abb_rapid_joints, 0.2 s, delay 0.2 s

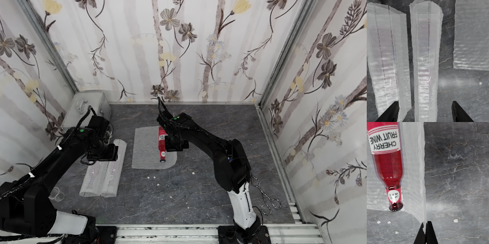R joints 40 118 104 -67 5 35, 341 -33 110, 16 3 -99, 8 -100 -2, 3. L joints -8 81 66 -62 -1 -10, 284 268 134, 21 0 -98, 1 -100 0, 68. Camera -125 -56 883, 63 -1 -77, 0 -100 1
T_ROB_R: MoveAbsJ [39.7,118.5,104.1,-66.6,5.1,35.3], vmax, fine, tool0;
T_ROB_R: g_MoveTo 2.6;
T_ROB_L: MoveAbsJ [-8.3,81.4,65.6,-61.8,-0.6,-10.3], vmax, fine, tool0;
T_ROB_L: g_MoveTo 67.5;

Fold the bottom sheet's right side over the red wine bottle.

T_ROB_R: MoveAbsJ [44.9,127.8,122.7,-76.1,7.8,41.8], vmax, fine, tool0;
T_ROB_R: g_MoveTo 0.3;
T_ROB_L: g_MoveTo 66.7;
